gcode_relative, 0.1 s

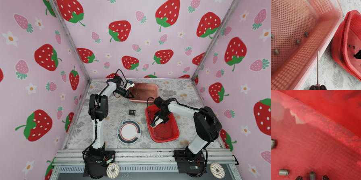R 228 -123 39, -10 15 -98, 77 64 2, 22. L 420 82 120, -7 -80 -59, -67 -40 63, 4. Camera -124 63 878, 63 0 -77, -1 -100 0

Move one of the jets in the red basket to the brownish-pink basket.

T1 G91 G1 X0.4 Y0.0 Z0.2 A0.0 B0.0 C0.0 S21.9
T2 G91 G1 X0.0 Y0.0 Z0.0 A0.0 B0.0 C0.0 S0.0
